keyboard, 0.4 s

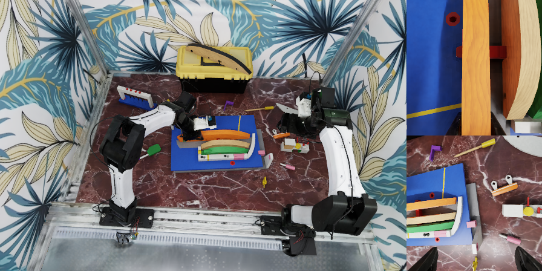R 317 754 464, -19 88 44, 97 25 -8, 80. L -5 917 524, 52 85 3, 5 0 -100, 26. Camera 979, 1 87 50, 100 -1 0

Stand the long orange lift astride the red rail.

R> d7 f6 w9 e1 L> a1 r3 x1
